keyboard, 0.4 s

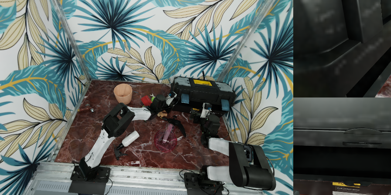R 368 686 460, 9 26 96, 100 1 -10, 94. L 215 711 547, 79 28 55, 57 0 -82, 0. Camera 817, 2 77 63, 100 -3 0

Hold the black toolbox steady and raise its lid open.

L> s1
